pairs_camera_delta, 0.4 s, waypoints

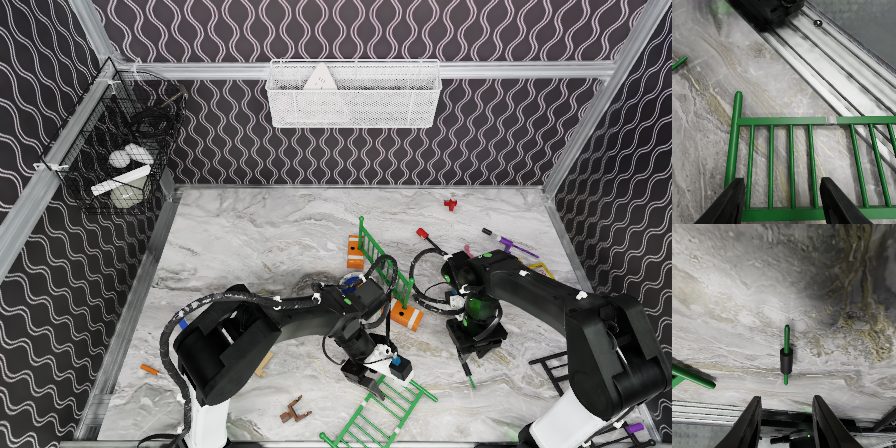R 284 276 845, 6 81 58, 98 -17 13, 37. L 104 326 819, 55 79 26, -63 60 -49, 56. Camera 891, -1 -63 -78

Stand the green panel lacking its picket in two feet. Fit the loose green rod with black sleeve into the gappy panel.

R: position x=-1 y=+12 z=+18 rotation rx=+1.5 ry=-0.4 rz=+0.3 grip=-9 | L: position x=+5 y=-3 z=+3 rotation rx=+1.1 ry=+0.0 rz=-1.1 grip=-24
